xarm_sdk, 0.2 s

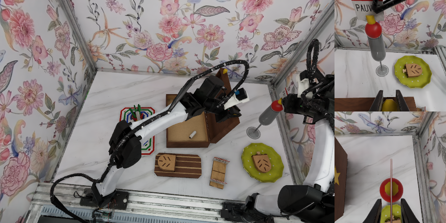R 363 -392 322, 69 0 -72, -1 -100 -2, 25. L 324 -210 277, 9 -91 -41, -100 -9 -1, 17. Camera -101 41 899, 54 4 -84, 9 -100 2
right.set_servo_cartesian([363.3, -391.9, 321.7, -178.6, -43.9, -1.7])
right.set_gripper_position(230)
left.set_servo_cartesian([323.8, -210.2, 277.2, -179.0, -65.9, -85.7])
left.set_gripper_position(155)

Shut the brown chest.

right.set_servo_cartesian([346.7, -389.6, 331.5, -178.0, -42.9, -2.1])
right.set_gripper_position(235)
left.set_servo_cartesian([310.7, -160.8, 276.2, -181.1, -60.5, -85.0])
left.set_gripper_position(122)
